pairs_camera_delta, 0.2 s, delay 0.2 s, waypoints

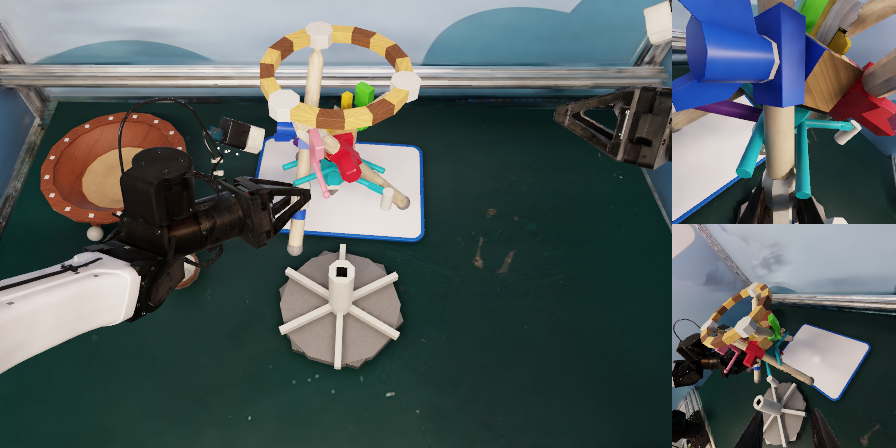R 244 -112 502, -74 -29 60, 66 -20 72, 31. L -53 -39 654, 82 -29 50, 57 28 -77, 23. Camera 703, 1 -54 -84

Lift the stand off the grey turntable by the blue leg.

R: position x=+1 y=+0 z=+1 rotation rx=+0.1 ry=-0.1 rz=+0.1 grip=+1 | L: position x=+0 y=-36 z=+36 rotation rx=+1.6 ry=+14.6 rz=+18.2 grip=-23
